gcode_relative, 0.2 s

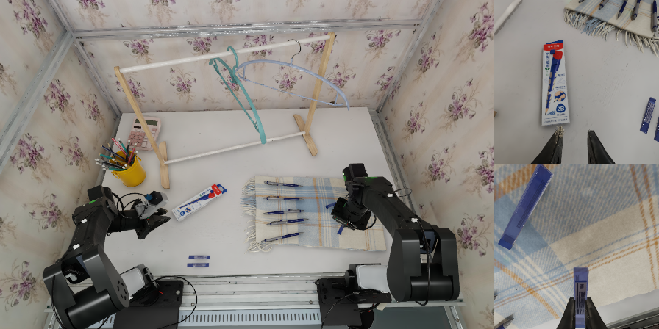R 195 -303 57, 0 0 -100, -53 -85 0, 10. L 210 266 110, 37 -67 -64, -88 -48 0, 24. Camera -129 -7 923, 54 1 -84, -1 -100 -2

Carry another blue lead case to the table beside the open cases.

T1 G91 G1 X0.0 Y3.0 Z-0.4 A0.0 B0.1 C0.0 S0.0
T2 G91 G1 X4.2 Y29.1 Z-1.1 A1.7 B1.2 C7.2 S25.5
